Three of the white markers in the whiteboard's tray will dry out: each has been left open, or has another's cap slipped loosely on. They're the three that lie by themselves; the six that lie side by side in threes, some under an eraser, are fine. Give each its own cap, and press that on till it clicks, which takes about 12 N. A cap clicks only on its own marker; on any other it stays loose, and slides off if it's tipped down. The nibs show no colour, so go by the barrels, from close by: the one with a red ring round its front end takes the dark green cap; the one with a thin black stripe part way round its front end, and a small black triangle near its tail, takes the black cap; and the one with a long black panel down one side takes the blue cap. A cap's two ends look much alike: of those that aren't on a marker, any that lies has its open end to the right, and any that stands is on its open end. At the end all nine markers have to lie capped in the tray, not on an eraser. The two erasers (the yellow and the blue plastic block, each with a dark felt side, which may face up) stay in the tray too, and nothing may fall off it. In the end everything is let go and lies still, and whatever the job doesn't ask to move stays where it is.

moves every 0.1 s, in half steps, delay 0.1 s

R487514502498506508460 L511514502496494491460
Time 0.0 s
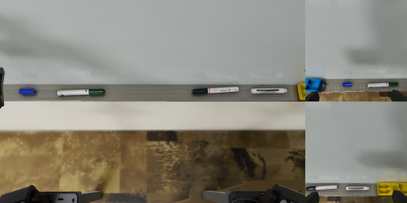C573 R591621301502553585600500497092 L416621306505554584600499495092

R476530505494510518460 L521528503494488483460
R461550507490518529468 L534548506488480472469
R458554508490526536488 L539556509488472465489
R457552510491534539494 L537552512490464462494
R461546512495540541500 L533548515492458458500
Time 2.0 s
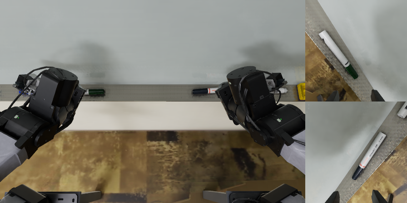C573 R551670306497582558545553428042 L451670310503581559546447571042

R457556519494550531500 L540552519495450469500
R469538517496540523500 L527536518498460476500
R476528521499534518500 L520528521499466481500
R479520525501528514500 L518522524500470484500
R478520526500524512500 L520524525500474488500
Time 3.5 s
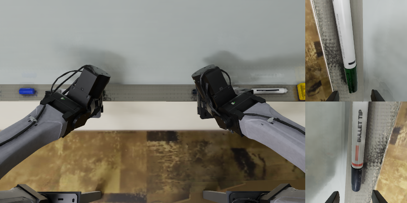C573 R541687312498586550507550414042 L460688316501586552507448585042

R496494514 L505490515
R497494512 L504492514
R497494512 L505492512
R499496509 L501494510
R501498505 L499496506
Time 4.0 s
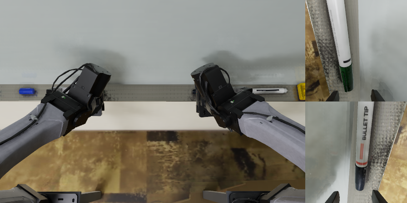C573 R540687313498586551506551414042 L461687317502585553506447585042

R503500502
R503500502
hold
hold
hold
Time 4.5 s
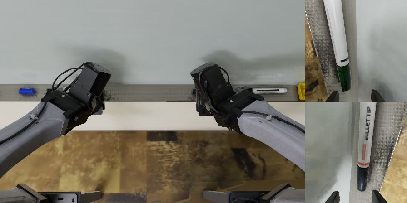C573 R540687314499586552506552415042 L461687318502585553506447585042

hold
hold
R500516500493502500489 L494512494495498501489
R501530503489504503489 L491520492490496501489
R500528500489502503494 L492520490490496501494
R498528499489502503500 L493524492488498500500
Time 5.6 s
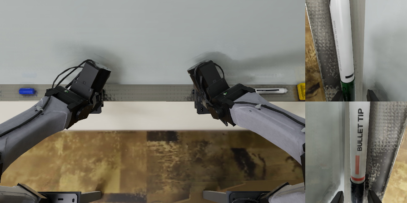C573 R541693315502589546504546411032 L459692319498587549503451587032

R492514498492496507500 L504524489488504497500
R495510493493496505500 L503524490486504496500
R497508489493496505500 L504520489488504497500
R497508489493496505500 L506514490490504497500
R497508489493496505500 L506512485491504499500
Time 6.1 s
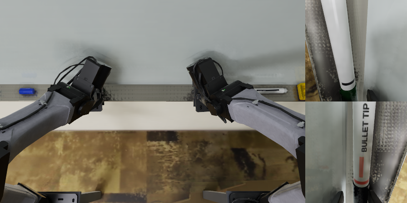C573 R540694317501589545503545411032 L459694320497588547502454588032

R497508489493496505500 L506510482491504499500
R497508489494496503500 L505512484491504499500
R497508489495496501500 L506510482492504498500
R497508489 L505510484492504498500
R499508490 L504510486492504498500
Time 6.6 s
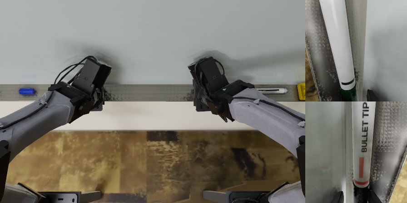C573 R540694317499590544502544410032 L459694321498588547502454589032

R499508490 L501510487494502499500
R499508490 L501508487493502500500
R499506490 L501508487493502500500
R498506492 L498508487493502500500
R500506493 L496508491
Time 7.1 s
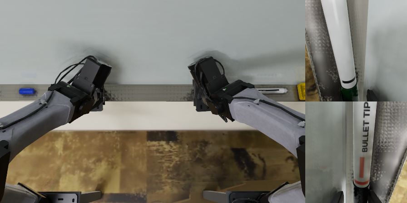C573 R540694317499590544503544410031 L460694320499589546502454589031

R500506493 L496508491
R500506493 L496508491
R500508493497500501493 L497508494496502502493
R501508494497500501493 L497508498496500502493
R505508496 L496506500
R506506497 L496504502
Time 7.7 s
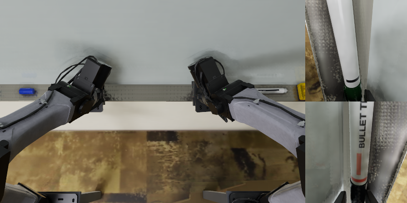C573 R539695316497590543503543410025 L460694319499590544503456590025

R506506497499502497475 L496504502501500503476
R506506497499502497475 L496504502501500503476
R507504500500502496483 L497502505502500501483
R505504499500502496483 L497502505503500502483
R507504500500502496483 L496502507503500502483
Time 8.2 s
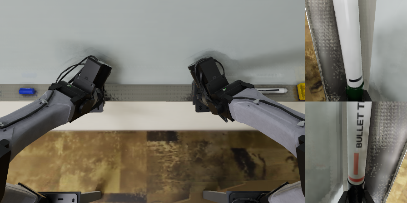C573 R539695316497590543503543410018 L460695319500590543503457590018

R508504498 L496502507
R507504500 L496502507
R507504500 L496500507
R507504500 L496502507
R507504500 L496502507
R507504500 L496502507
R507504500 L496502507
R506504497 L496502507
R505504496 L496502507
R505504496 L496502507
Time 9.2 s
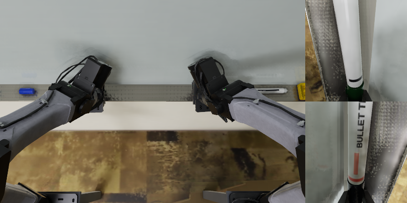C573 R539695317497590543503543410018 L460695319500590543503457590018

R497502498 L502500504
R489500498 L510500499
R478500499 L522500499503502502490
R469500498 L530500501
R467500497 L530500501
R465502493494496506490 L529500503503502499490
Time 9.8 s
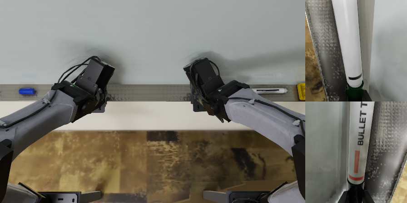C573 R538695318502589546503546411018 L462695319499590543505457590018

R464502490492494507490 L525500501
R459502490492492507490 L527500502503502499490
R456502488492490507490 L530500501503504499490
R458500485492490507490 L531498502
R461498484492490507490 L529496503502504497490
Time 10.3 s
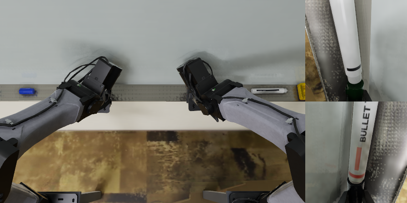C573 R535695318502589546504546411018 L465695319499590543508457590018

R465498484490490508490 L524496502
R469498486490492508490 L518496501
R473498487490492508490 L518496501
R473498487490492508490 L517496503
R473498487490492508490 L517496503
R473498487490492508490 L515496502
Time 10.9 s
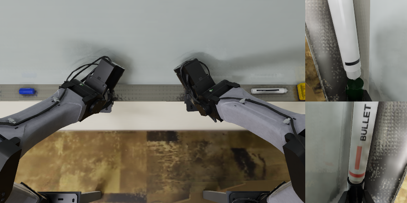C573 R534695318501589546505546411018 L467695319500591543509458590018

R478498487492494507490 L515496502
R483498490494496506490 L510496503
R489498496 L506496506
R496498500 L500496507
L500496507
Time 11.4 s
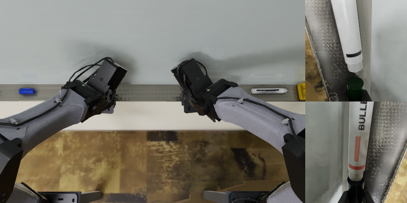C573 R531695316498590543507543410018 L468695318501591542509458590018

R501498503 L500496507
R501498503 L500496507
R501498503 L501498505
R501498503 L500498504
R501498503 L500498504
R501498503 L501498503
R501498503
L501498503
hold
L501498503
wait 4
R487496502501498505490 L503498502501502498490
R477496500501494510490 L509496501501504494490
R468494500502492513490 L514494499503506490490
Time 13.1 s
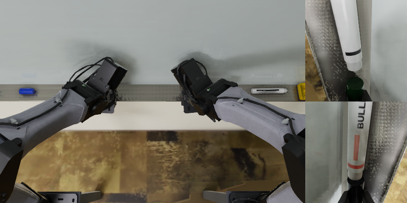C573 R531695316497591542506542410018 L469695318502591542509458590018

R460492502504490516490 L516494496503506490490
R460484502508490518490 L514486492505506491490
R460478502511492518490 L514476487508506491490
R468466500514492515490 L512460484511506493490
R474452497516494512490 L507444483513506494490
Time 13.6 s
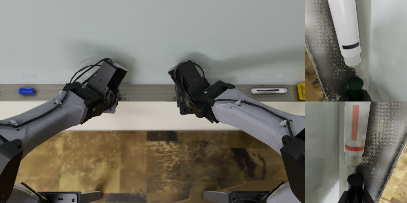C573 R526695315491590542508543410018 L471695318507590544508456589018

R482452499515496511490 L503448490513502494490
R488454509516498509490 L498462496509500496490
R496460514514502508490 L492480493
R498466515512502507490 L492488493
R498466515512502507490 L492488493
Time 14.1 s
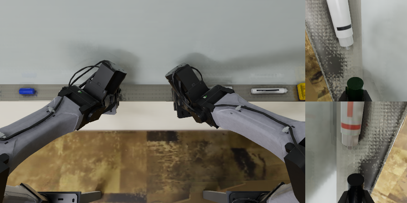C573 R523693313487590543510544411018 L473689317511587548509452587018

R498466515512502507490 L492488493
R498468515512502507490 L494486494
R499478513511502504490 L495488497
R500490512508502502490 L494494499
R502498508 L492502498
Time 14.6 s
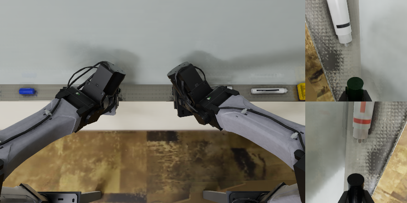C573 R522689313484587546509548413018 L473687317512586549508450586018

R503498506 L493504496
R502500504 L495502497
R503500502
R503500502
R503500502
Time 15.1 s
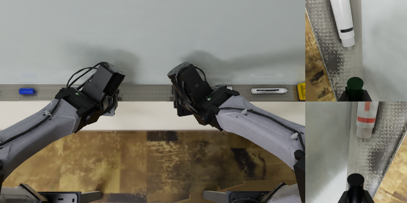C573 R522689314484586548508549413018 L472688316510587548509451587018

hold
hold
hold
R501494487504494493490 L499492495511502502490
R502488476510490487490 L494486487521504503490
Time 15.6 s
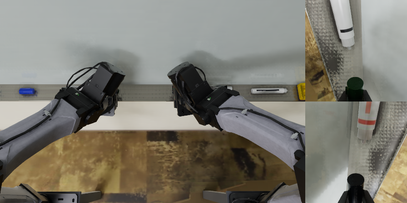C573 R523689314485586548508550414018 L472688316510587549509450586018

R505478456516482477490 L493474489536506505490
R502468445520476470490 L494462503548506505490
R502468448518476469490 L496452519557506505490
R511474453515480467490 L497448526563506507490
R518492469512448444490 L497444529565506508490
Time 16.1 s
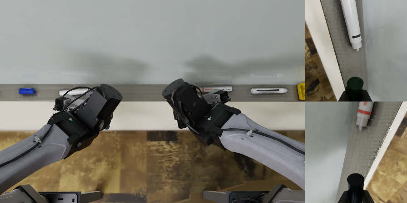C573 R521682306488581557524558422018 L468685310507575566516434573018

R521502480510416423490 L499438530565504508490
R519508488511390407490 L499432530568504507490
R513508489510376399490 L500428528568502507490
R512508488510368395490 L498426524568502507490
R509506489510362392490 L499422525569500505490
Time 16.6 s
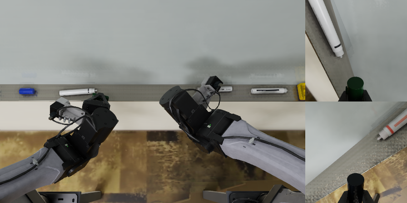C573 R522682304492581559578542453018 L465681310505553585525417550018

R509506489510360392490 L499418522569498505490
R506506490510360392490 L498420520569498505490
R506504490510360392490 L498426515562498504490
R504504489510360392490 L497426512559496502490
R503504490510358392490 L503428511548504542490
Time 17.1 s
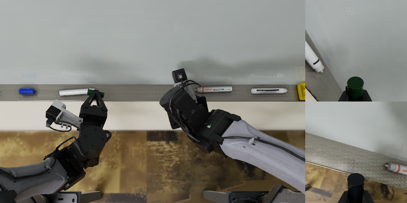C573 R523682304493581558590480539018 L462675311503521598534408519018

R503504490509358394490 L507436508536512586490
R504508498503392416490 L506446506526514622490
R506512506499424439490 L505466503518514645490
R506518517492448454490 L503480502512514658490
R503522530487458458490 L503486502511514664490
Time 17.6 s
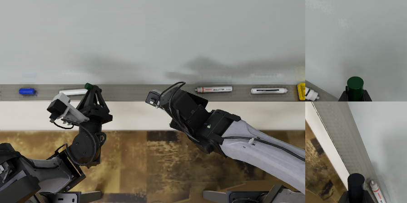C573 R524683304495582558538448577018 L463669312502510599580440504018

R503526539483464462490 L505486503510514666490
R501528538477464464490 L506486501509514667490
R502526529475468471490 L506488501509514667490
R499526522472470477490 L506488501509514667490
R498536508472478484490 L506488501509514667490
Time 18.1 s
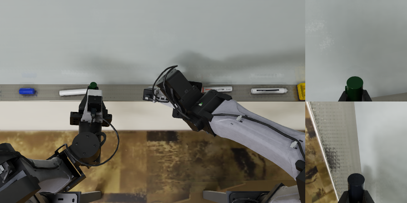C573 R526685313503586552511448585018 L463669312501510599589545494018

R495548497473484491490 L506486501509514667490
R494556490473488496490 L499472497511512632490
R494556490473492498490 L492456493514508596490
R492546493477494500490 L487442490517506566490
R489536496480494502490 L487442490516504549490
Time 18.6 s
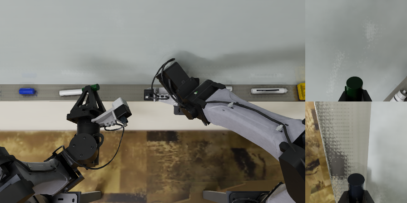C573 R527691314505590544505456590018 L462666311501507600535593493018

R489528496483494502490 L487454490514502540490
R490526494485496503490 L490464494510502534490
R492522493486496501490 L491474495508502530490
R492520493486496501490 L495478497506502525490
R492520493486496501490 L495478497507502520490
